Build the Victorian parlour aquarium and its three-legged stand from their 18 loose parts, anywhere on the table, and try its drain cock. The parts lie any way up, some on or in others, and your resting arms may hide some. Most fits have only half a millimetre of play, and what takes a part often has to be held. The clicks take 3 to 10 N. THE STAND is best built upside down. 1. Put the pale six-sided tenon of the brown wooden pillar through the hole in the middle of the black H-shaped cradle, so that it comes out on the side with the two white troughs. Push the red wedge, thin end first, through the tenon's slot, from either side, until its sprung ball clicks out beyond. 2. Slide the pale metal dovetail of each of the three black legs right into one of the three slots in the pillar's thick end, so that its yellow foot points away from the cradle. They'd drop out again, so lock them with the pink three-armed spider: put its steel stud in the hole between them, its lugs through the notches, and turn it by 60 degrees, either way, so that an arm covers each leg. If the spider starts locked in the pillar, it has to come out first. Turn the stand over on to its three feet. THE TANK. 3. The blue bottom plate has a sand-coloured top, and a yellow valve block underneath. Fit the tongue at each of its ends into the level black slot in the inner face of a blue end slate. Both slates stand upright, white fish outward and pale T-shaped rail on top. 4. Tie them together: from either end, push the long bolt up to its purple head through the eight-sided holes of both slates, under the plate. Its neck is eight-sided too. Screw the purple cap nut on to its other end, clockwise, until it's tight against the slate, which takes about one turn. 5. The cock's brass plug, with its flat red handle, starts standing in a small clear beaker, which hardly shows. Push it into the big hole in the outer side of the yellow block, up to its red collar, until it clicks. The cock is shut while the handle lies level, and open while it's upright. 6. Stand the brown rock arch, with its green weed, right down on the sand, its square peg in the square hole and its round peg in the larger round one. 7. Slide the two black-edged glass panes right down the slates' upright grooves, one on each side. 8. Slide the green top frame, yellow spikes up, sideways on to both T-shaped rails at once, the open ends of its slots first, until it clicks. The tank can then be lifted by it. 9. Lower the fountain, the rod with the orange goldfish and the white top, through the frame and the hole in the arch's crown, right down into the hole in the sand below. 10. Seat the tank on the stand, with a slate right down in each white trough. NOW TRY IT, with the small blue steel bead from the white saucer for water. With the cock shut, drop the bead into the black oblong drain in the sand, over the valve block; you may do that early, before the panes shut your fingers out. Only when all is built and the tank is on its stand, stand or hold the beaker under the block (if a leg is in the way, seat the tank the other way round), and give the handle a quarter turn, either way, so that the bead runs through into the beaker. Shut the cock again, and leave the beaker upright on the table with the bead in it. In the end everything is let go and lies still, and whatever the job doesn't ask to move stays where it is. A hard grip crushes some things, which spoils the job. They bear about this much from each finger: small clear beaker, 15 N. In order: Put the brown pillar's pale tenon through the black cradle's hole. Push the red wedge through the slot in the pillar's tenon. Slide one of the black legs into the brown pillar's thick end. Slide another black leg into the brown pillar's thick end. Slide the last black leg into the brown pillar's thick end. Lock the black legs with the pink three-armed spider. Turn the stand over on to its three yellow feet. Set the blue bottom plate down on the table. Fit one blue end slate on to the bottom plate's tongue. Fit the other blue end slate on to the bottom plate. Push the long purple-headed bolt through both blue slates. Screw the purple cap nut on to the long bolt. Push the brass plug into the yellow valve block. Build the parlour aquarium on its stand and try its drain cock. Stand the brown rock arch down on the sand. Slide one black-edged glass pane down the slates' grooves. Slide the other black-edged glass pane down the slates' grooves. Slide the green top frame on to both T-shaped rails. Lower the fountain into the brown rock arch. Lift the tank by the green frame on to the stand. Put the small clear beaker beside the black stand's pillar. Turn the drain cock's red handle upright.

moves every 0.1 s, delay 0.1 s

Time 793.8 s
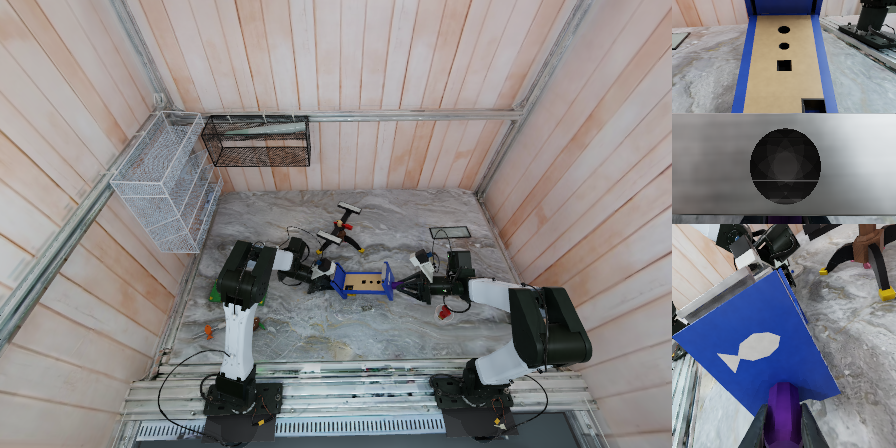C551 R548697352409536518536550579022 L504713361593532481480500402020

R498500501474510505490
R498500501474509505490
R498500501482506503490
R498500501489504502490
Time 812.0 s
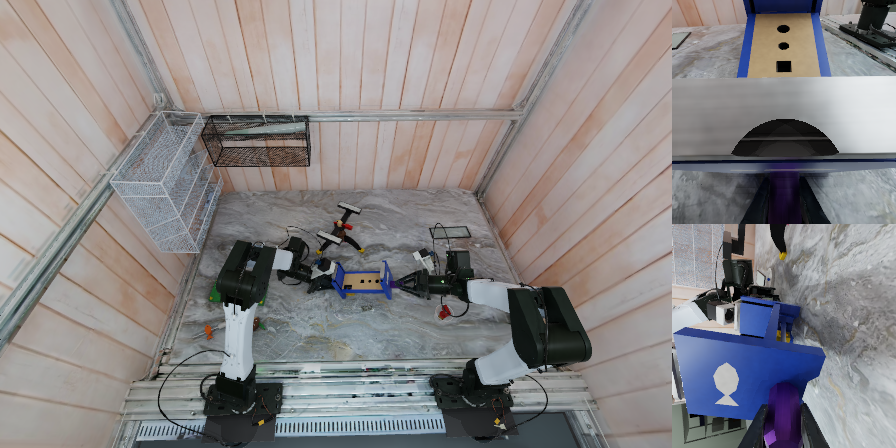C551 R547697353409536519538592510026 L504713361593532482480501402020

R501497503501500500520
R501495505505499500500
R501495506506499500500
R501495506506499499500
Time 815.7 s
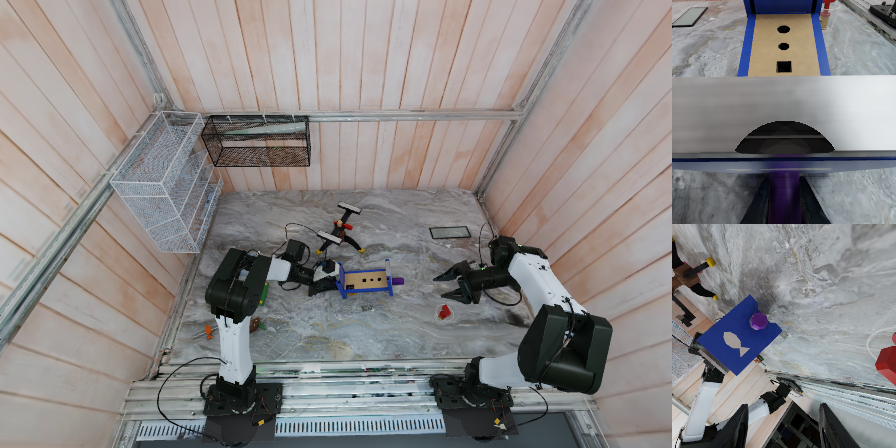C551 R575684343430570512543556429049 L504712360589544496496500400020

R520507487479509489500 L503499502500493505490
R521508487478509488500 L503499502500493505490
R521509487479509488500 L503499502500493504490
R522509487478509488500 L502500502500493504490
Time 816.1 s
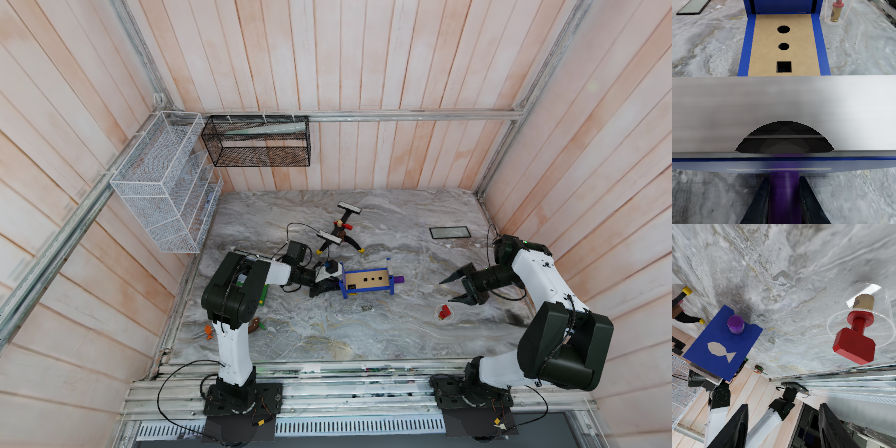C551 R580686341437577505538536415049 L504712360587550502502500400020

R522509486479509488500 L502500502500493505490
R522509486479509487500 L503500502500494506490
R520511485479509487505 L503500502500496507490
R518512486481508488505 L503500502500497507490
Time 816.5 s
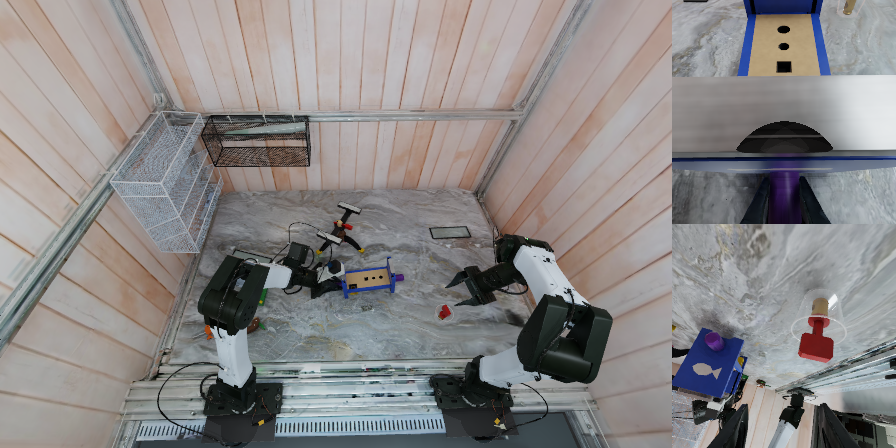C551 R585689338444583497529516406051 L504712360583555507508500400020

R515510488485505490500 L502500502500498505490
R510509490489502493500 L502500502500499504490
R506509491493500495500 L502500502500500504490
R503510492494498496500 L502500502500500504490
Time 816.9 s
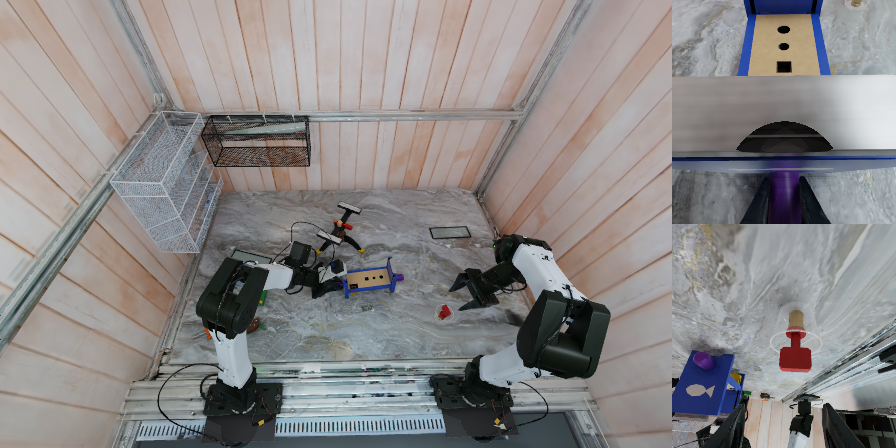C551 R587691337449586492523505403053 L505712360581558508510500400020

R501512492495497497500 L502501502500500504490
R500512492496497497500 L502501503500501503490
R499513492497496497500 L502501502500501503490
R500510493497495497500 L502501502
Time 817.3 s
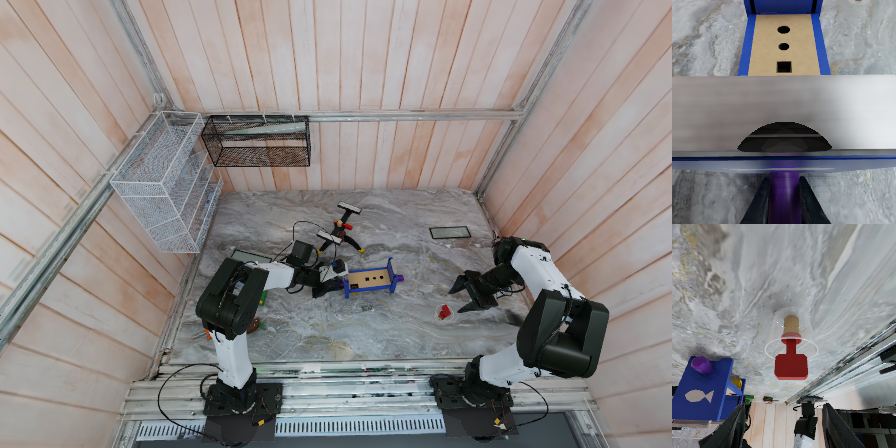C551 R587694336449586491520502402053 L505712360579561508510500400020

R501506495498495497500 L502501502
R502504496498495497500 L502501502
R503503495498495497500 L502501502
R502503494498495497500 L502501502
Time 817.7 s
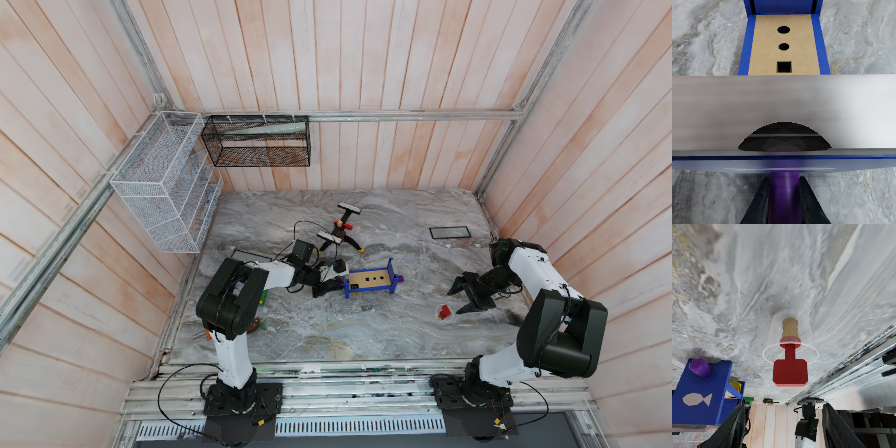C551 R586694336449586491520502402053 L505712360578562508510500400020

R503503494498495497500 L502501502
R502503494498495498500 L501501502
R502503494498494498500 L501501502
R502503494498494498500 L501501502
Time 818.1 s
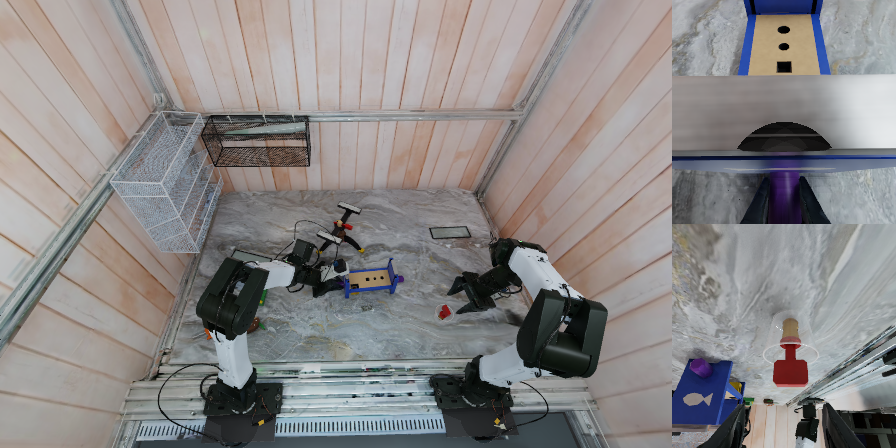C551 R586694336450586491519501402053 L505712360578562507510500400020

R502503494498494498500 L501501502
R502503494498495498500
R502503494498495498500
R502502494498495498500
R502502495498495498500
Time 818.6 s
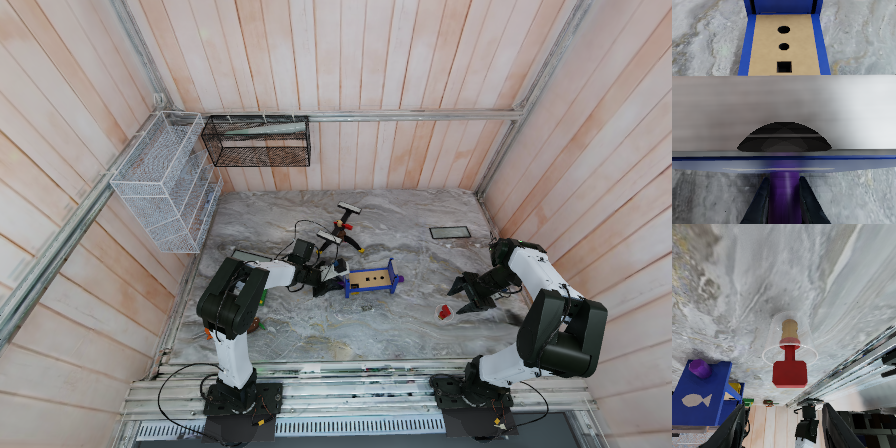C551 R587695336450586491520501402053 L505712361578562507509500400020

R501502495498495498500
R501502495499495499500
R501502495499495499500
R501502495499495499500
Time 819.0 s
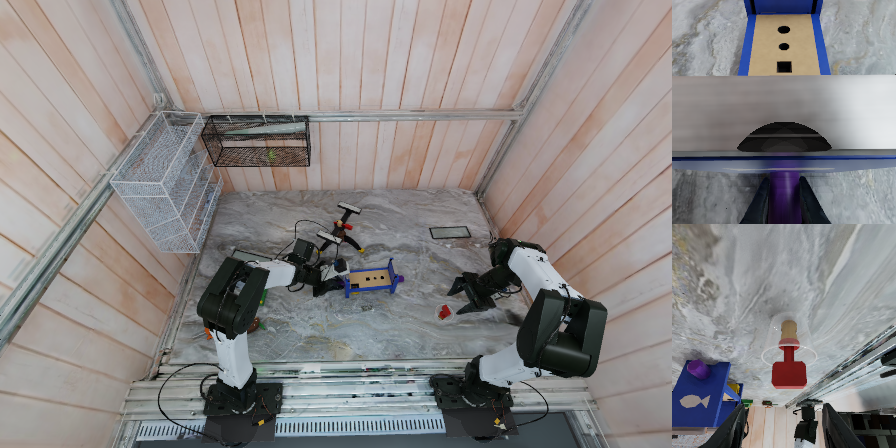C551 R587695336451586490521501402053 L505712361578562507509500400020

R501502495498496499500
R501502495498496499500
R501502495498496499500
R501502495498496499500
R501502495498496499500
R501501495499496499500
R501500496499497499500
R500500497
R500499498
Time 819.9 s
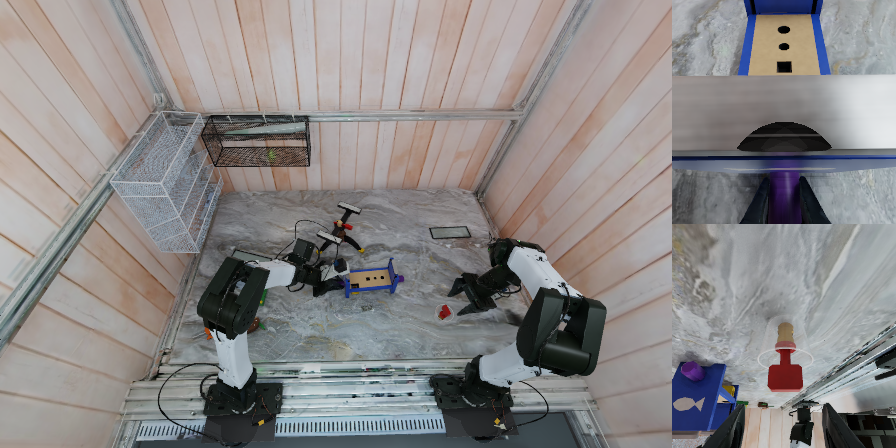C551 R587695335452587489523500403053 L505712361578562507509500400020

R500499498
R500499498
hold
R497504498500498500500
R494509497
R492513497499497501500
R493514499
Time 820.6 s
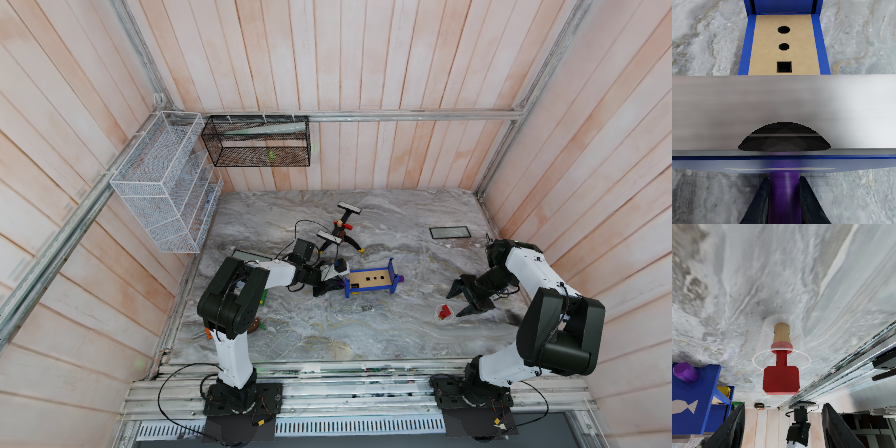C551 R586697334452587486525499403053 L505712361578562507509500400020

R495512502
R497509503
R497507503
R496508503502500500500
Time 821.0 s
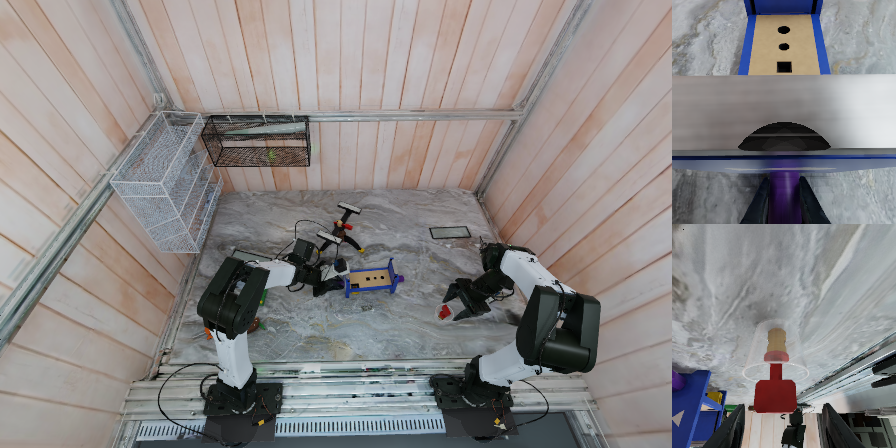C551 R584700333452586485528498404053 L505712361578562507509500400020

R495509502
R495509502501500501500
R497506503
R498504504
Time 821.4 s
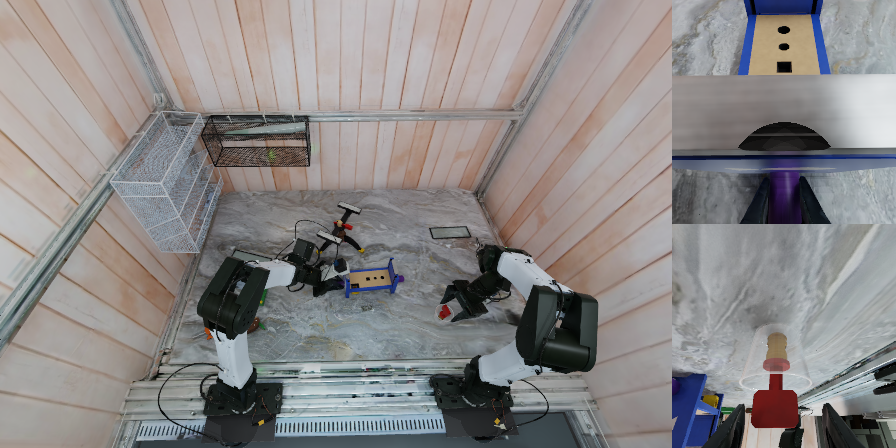C551 R583702332453587484529499404053 L505712361578562507509500400020

R498502504
R498502503
R498501502
R498501502
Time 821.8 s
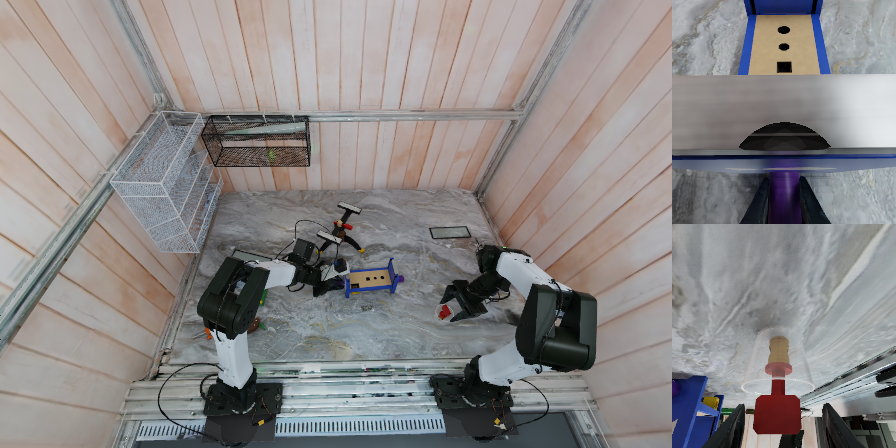C551 R583703333453587485529499404053 L505712361578562507509500400020

R498501502
R498501502
R498501502
R498501502
R498501501
R498500501
R498500501
hold
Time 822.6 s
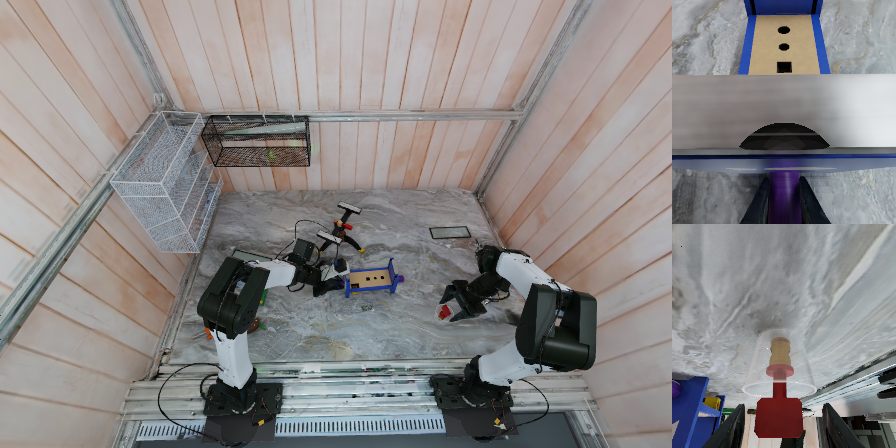C551 R583703333452587485528499404053 L505712361578562507509500400020

hold
hold
hold
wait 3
R500500500500500500462
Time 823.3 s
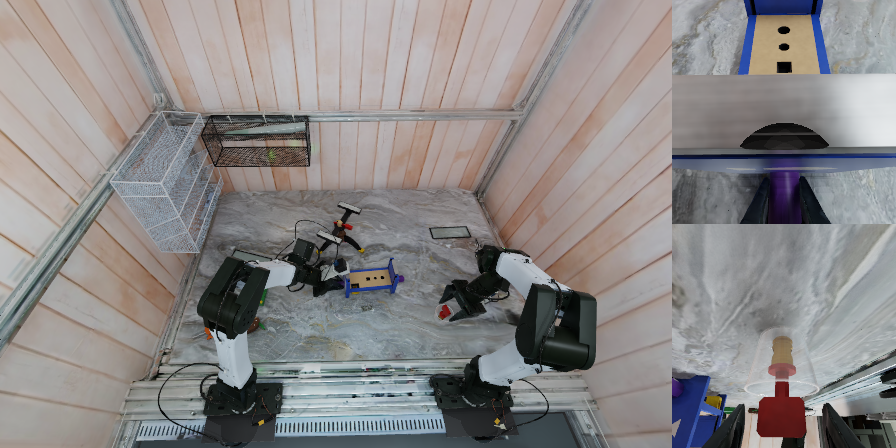C551 R583703333452586486528500404053 L505712361578562507509500400020

R500500500500500500462
R500500500500500500480
R500500500500500500487
R500500500500500500487
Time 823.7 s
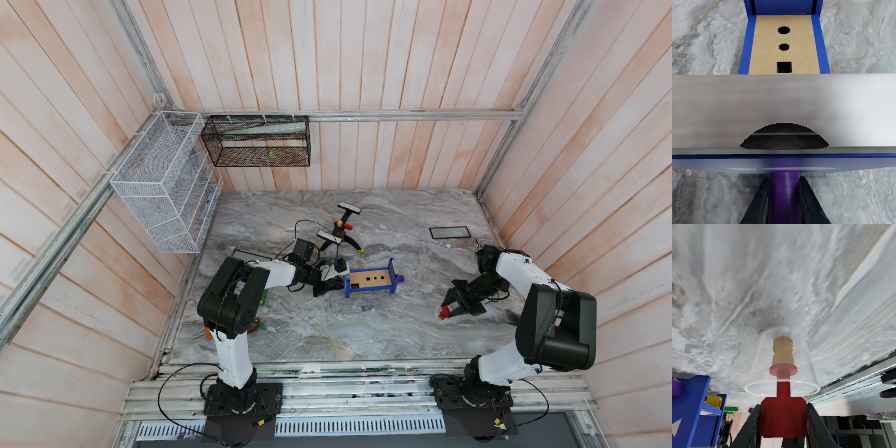C551 R583703333452586486528500404030 L505712361578562507509500400020

R500500500500500500487
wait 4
R500493499
R500486499
R500479499
R500473500
R500469501
R500468500
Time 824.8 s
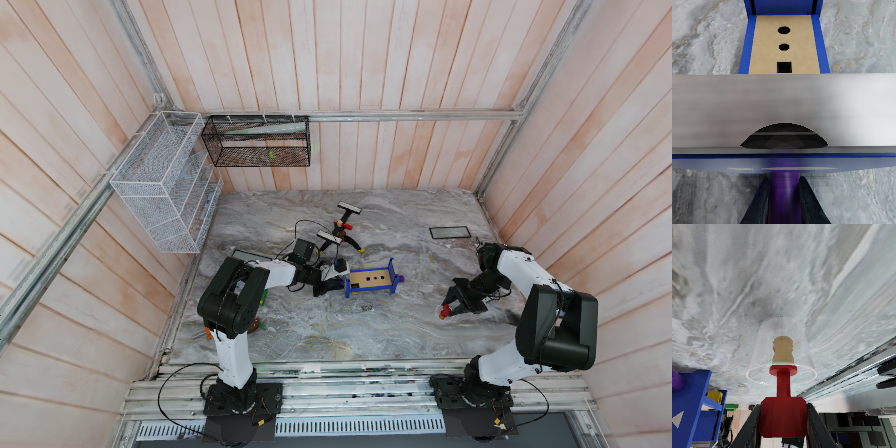C551 R583699334451586485528499404030 L505712361578562507509500400020

R500468498
R500468497
R499464496
R500460496
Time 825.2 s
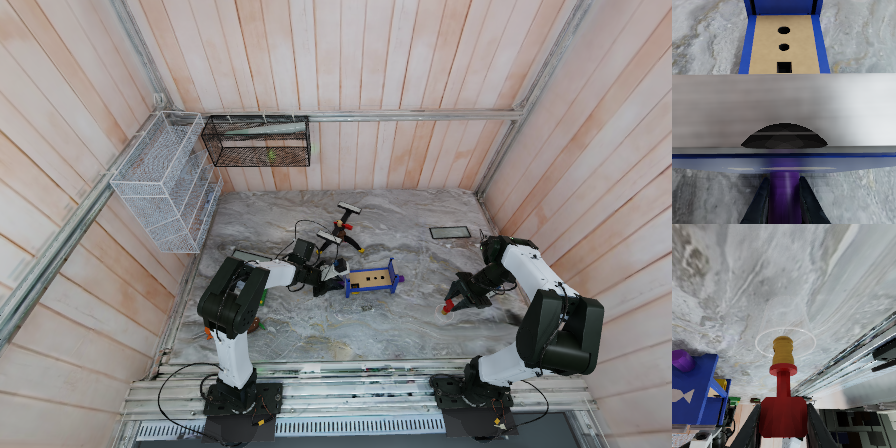C551 R583692334451586485528499404030 L505712361578562507509500400020

R496461495501497497490
R492464494501494495490
R486478492502488490490
R485489491503484485490
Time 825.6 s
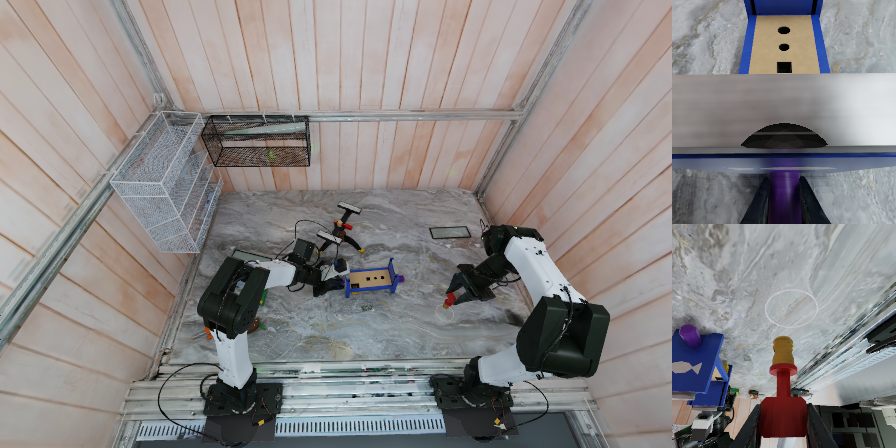C551 R580682335455587483534500406030 L505712361578562507509500400020

R484498492505483482490
R487500496508483481490
R489502501511484480490
R489503504513484480490
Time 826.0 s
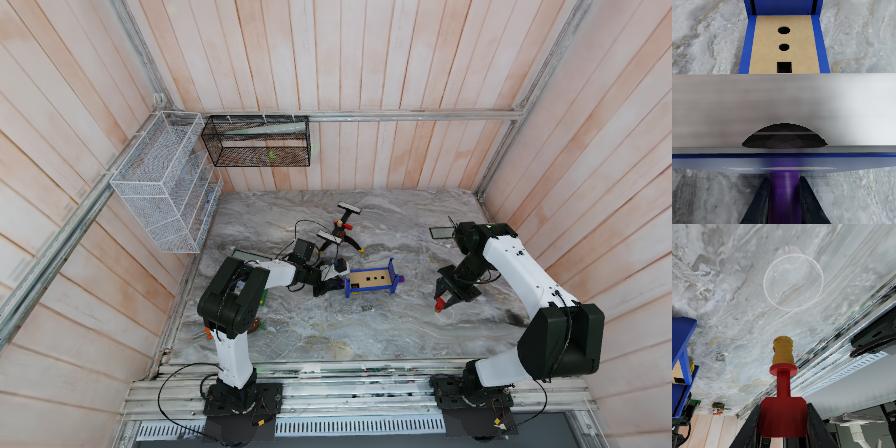C551 R571684331473593476555495417030 L505712361578562507509500400020

R488503506515484481490
R488503507516484481490
R489504508517485482490
R489504509518485482490
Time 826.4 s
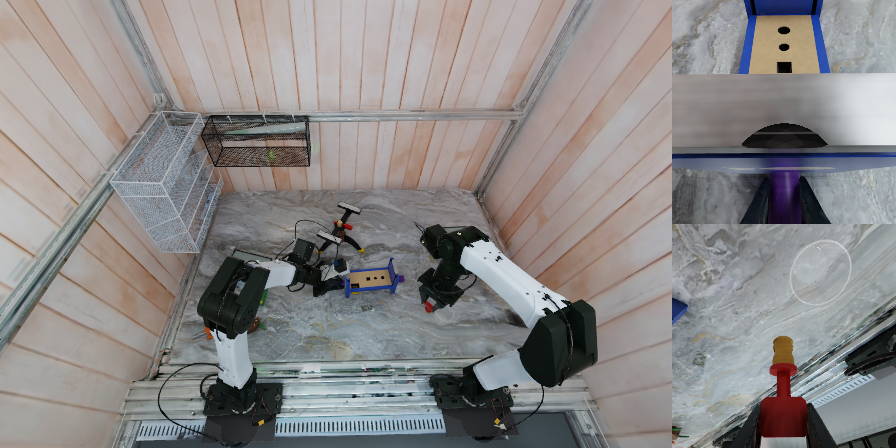C551 R563686330493598482571493430030 L505712361578562507509500400020

R488505510520486483490
R487505511521486484490
R486505512522486485490
R485505514523486485490
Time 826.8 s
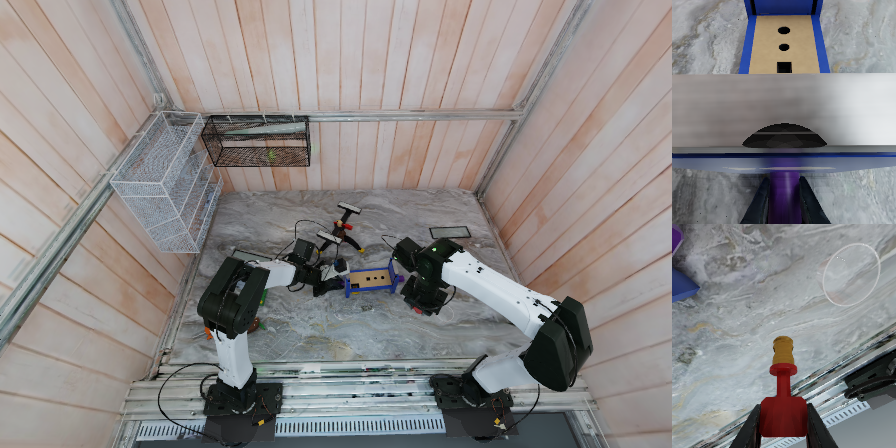C551 R556689328508600496583491445030 L505712361578562507509500400020

R484505516524486486490
R482505517525486487490
R481504518526486489490
R479502518527486491490
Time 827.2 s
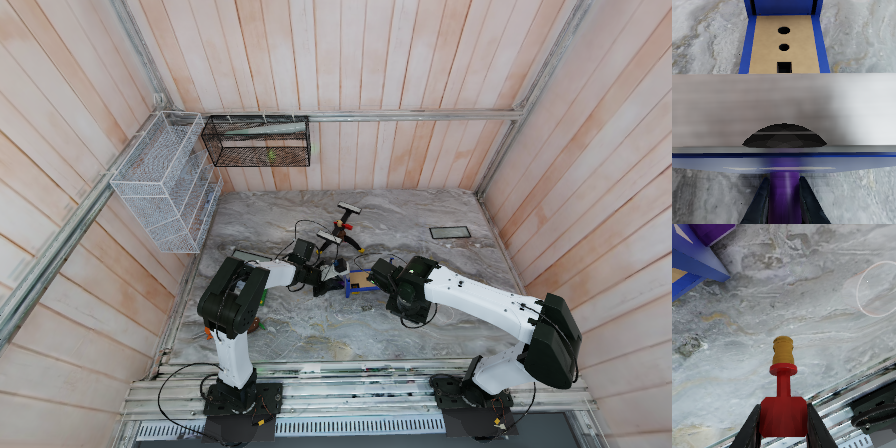C551 R549692327519597515591489461030 L505712361578562507509500400020

R478501519529486492490
R476500519530487493490
R475500519531487495490
R473498520531487497490
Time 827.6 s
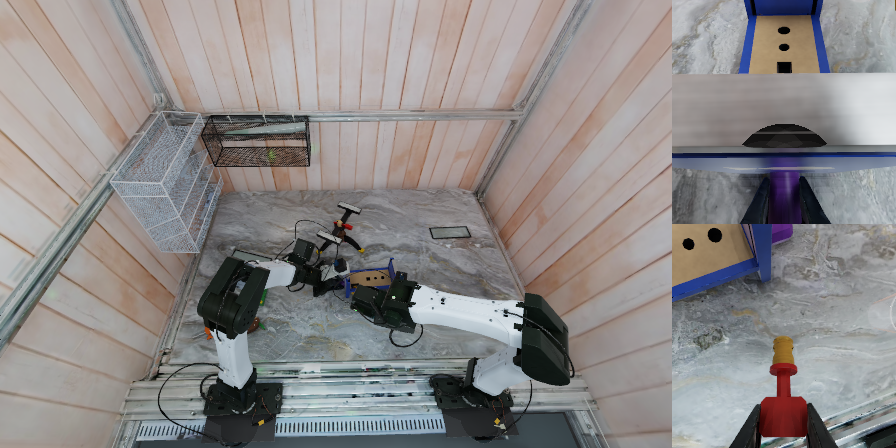C551 R541696326521590537596487477030 L505712361578562507509500400020

R471497520532487500490
R469495520533486501490
R467494519533486503490
R465493519533486505490
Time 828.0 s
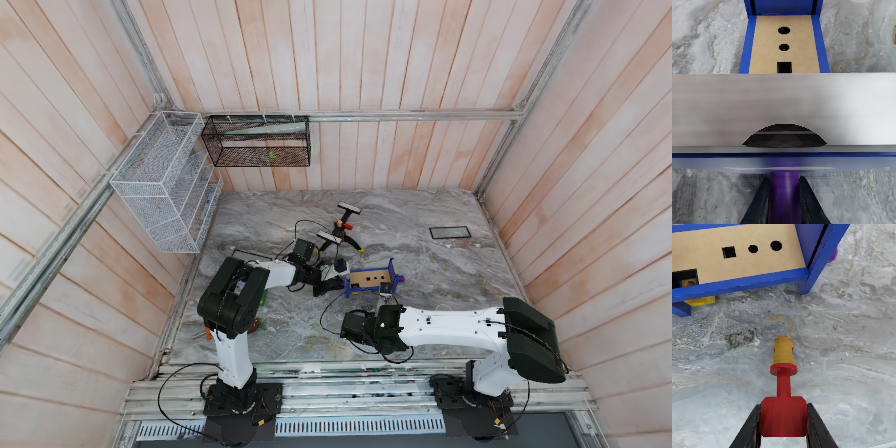C551 R533700326514580559599489491030 L505712361578562507509500400020

R462491519533486507490
R461490518534486509490
R463491518531489510490
R468492518527492510490
